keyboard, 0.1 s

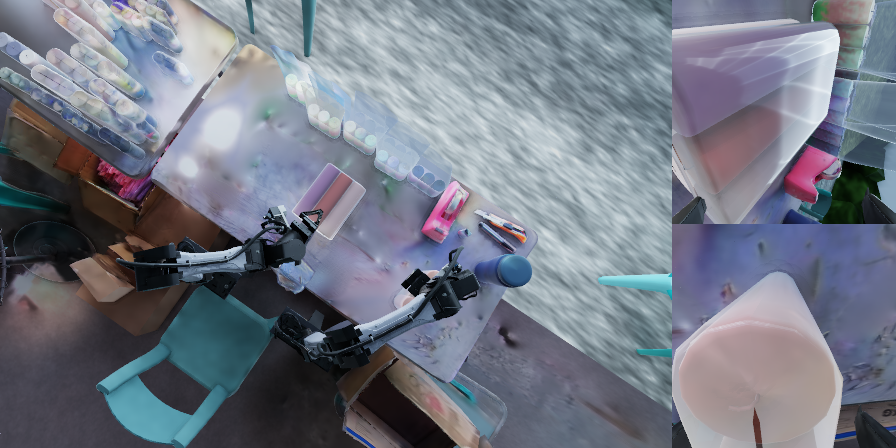R 242 1246 -50, 1 100 2, 73 0 -69, 92. L -70 1287 156, 57 55 61, 34 -83 44, 92. Camera 1422, 0 99 12, 100 0 0

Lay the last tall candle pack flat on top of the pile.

L> a1 f1
